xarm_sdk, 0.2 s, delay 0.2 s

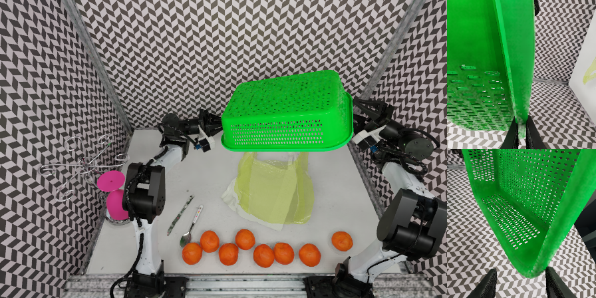R 398 -302 444, 53 82 22, -14 -18 97, 50. L 452 62 335, 2 -99 11, -7 -11 -99, 10. Camera -120 67 903, 63 1 -78, 0 -100 -1
right.set_servo_cartesian([397.7, -301.9, 444.3, 77.1, 1.1, 146.9])
right.set_gripper_position(450)
left.set_servo_cartesian([451.8, 62.5, 334.8, -83.7, -4.2, -179.5])
left.set_gripper_position(87)

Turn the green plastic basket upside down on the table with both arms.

right.set_servo_cartesian([400.1, -342.6, 457.5, 72.8, -3.0, 140.4])
left.set_servo_cartesian([409.1, 94.4, 345.4, -83.9, -5.2, -152.9])
left.set_gripper_position(0)
